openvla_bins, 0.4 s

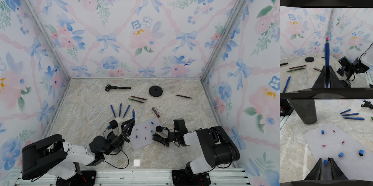R 92 279 889, -85 18 49, 20 -75 63, 23. L -38 144 719, 68 -68 26, 67 44 -60, 9. Camera 888, 1 -63 -78

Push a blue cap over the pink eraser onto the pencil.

127 128 127 128 128 128 66 128 128 128 128 128 128 0
